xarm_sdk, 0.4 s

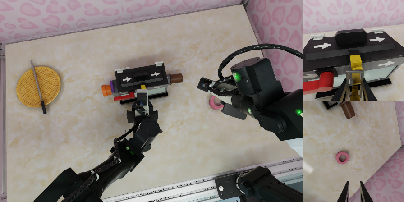R 288 -257 223, 47 -8 -88, 75 -49 44, 17. L 364 -13 96, 93 -20 -32, -21 -98 0, 23. Camera 156 3 767, 27 -6 -96, -21 -98 0
right.set_servo_cartesian([287.6, -256.9, 223.1, 153.2, -9.8, 61.7])
right.set_gripper_position(152)
left.set_servo_cartesian([363.7, -12.7, 96.3, 179.6, -71.5, -11.9])
left.set_gripper_position(205)

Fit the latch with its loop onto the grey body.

right.set_servo_cartesian([287.4, -256.9, 223.1, 153.2, -9.9, 61.7])
right.set_gripper_position(144)
left.set_servo_cartesian([363.8, -13.2, 99.3, 180.7, -71.7, -13.1])
left.set_gripper_position(101)
